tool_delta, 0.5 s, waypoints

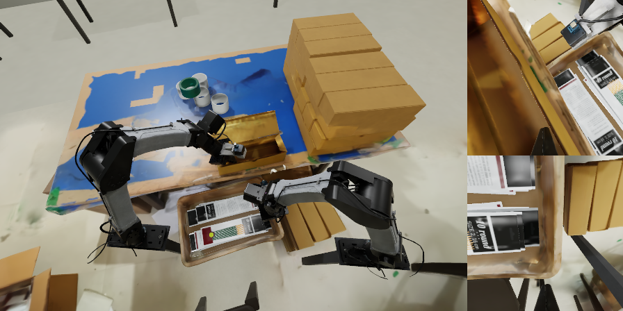R 120 812 198, 11 99 2, 97 -11 22, 0. L -33 674 373, 61 79 -9, -30 12 -94, 0. Camera 739, -4 86 51, 100 5 0

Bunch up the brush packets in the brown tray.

R498501501500500500500 L526527451506494490544
